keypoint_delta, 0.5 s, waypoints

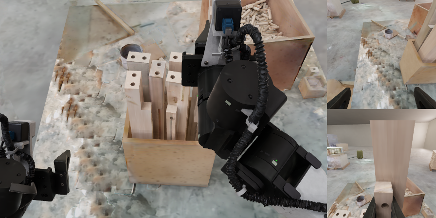R 80 336 408, 4 -11 99, 100 -3 -5, 20. L -231 561 313, 8 42 90, 100 0 -9, 91. Camera 882, 0 80 60, 100 0 0

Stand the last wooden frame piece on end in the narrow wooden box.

R488517509530497498491499499
